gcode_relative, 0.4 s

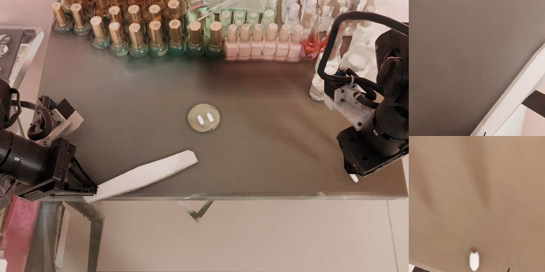R 320 -240 40, 7 2 -100, 49 -87 1, 32. L 280 169 15, -5 -68 -74, -1 -74 68, 2. Camera 3 3 703, 47 -1 -88, 1 -100 2

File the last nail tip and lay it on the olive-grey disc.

T1 G91 G1 X1.2 Y-0.7 Z-14.8 A-0.2 B0.0 C0.0 S33.1
T2 G91 G1 X0.0 Y0.0 Z0.0 A0.0 B0.0 C0.0 S2.8
